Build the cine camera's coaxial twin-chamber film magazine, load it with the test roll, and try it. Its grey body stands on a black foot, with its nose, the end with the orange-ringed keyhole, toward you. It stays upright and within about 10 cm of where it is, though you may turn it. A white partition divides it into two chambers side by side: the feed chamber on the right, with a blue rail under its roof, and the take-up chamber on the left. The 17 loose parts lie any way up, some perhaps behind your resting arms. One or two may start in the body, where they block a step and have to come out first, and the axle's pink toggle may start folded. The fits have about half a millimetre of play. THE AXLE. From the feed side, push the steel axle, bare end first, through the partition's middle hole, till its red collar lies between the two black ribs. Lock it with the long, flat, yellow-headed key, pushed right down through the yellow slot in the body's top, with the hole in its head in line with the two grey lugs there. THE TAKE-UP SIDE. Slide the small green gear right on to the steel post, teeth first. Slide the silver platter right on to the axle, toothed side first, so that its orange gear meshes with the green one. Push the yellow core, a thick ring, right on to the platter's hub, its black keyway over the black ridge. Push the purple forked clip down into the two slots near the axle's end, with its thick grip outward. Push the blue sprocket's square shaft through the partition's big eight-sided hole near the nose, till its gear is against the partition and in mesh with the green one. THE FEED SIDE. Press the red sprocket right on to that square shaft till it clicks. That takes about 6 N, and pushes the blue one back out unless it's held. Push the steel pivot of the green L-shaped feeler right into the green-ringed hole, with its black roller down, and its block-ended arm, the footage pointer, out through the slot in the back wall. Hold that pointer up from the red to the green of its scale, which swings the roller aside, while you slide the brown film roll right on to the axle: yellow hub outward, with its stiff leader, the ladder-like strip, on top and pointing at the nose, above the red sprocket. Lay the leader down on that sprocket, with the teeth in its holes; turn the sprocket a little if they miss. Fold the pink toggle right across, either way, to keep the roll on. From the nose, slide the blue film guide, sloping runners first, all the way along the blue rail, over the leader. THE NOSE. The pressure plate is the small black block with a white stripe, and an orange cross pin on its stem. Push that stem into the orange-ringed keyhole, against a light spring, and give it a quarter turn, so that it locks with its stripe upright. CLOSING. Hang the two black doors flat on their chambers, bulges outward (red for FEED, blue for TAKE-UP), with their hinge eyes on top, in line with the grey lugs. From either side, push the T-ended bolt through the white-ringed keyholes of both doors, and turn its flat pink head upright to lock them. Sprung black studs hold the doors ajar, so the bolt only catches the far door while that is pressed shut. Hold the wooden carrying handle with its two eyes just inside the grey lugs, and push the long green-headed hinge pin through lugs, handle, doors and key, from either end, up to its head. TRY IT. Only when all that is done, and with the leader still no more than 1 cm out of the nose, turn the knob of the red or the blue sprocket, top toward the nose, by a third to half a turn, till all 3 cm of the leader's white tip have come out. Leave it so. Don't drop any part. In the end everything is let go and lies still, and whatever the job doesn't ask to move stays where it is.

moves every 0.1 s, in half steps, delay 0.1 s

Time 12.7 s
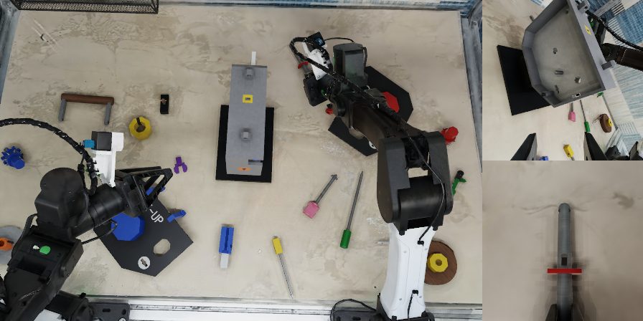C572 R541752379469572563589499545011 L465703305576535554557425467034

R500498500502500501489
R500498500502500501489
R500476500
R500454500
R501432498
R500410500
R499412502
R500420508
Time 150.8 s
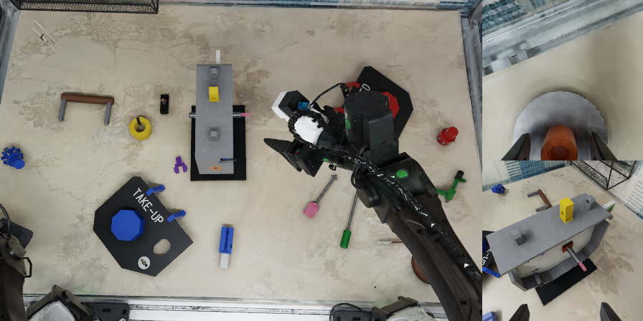C572 R515691322428551547553497585057 L376748279457588520542500591045

hold
hold
L499500498498498501460
L499500498499498502460
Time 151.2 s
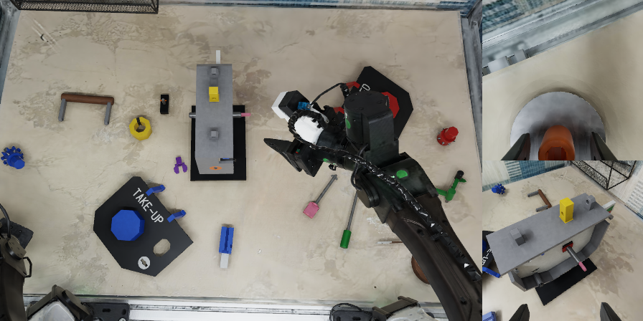C572 R515691322428551547553497585057 L376748279457588520542500591024

L498500499499498502477
L498500499499498502477
L498500499498498501477
L499478498
L499454498
L498434499
L495418505
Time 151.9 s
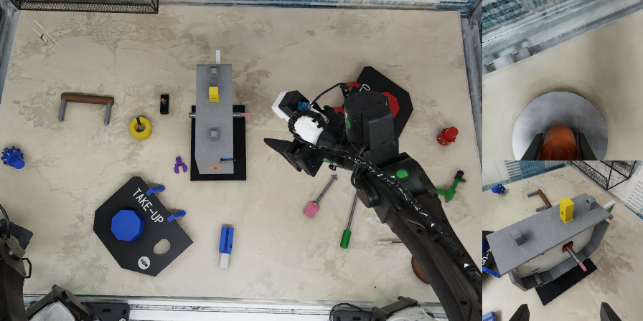C572 R515691322428551547553497585057 L376744278456588519542501591024

L498440501
L503468495
L506490491
L503492497
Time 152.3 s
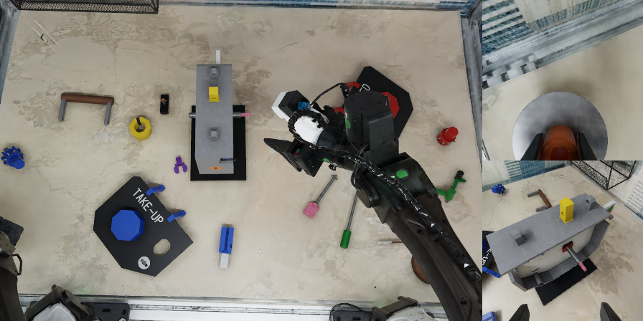C572 R515691322428551547553497585057 L376738278456588519542501591024

L499488502
L497486505
L497486505
L496486507
